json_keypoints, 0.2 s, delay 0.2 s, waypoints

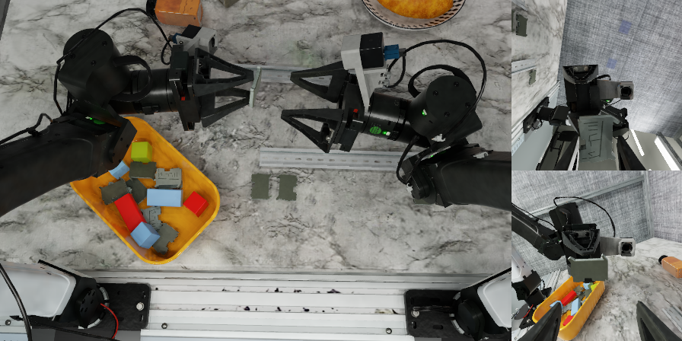R 277 -27 198, 22 97 8, 93 -18 -31, 68. L 281 40 218, 6 -100 -1, 26 1 97, 35. Camera 7 -6 712, 30 6 -95, 2 -100 -5
{"right": {"points": [251.2, -143.7, 188.5, 235.9, -18.9, 211.5, 318.3, -34.9, 184.4]}, "left": {"points": [274.1, 160.0, 219.1, 288.3, 40.3, 244.3, 273.9, 40.0, 191.4]}}

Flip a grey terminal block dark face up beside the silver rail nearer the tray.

{"right": {"points": [251.9, -139.6, 202.5, 232.9, -15.8, 228.8, 317.7, -29.9, 205.8]}, "left": {"points": [274.8, 159.7, 220.1, 288.0, 40.2, 239.5, 277.3, 39.7, 199.3]}}
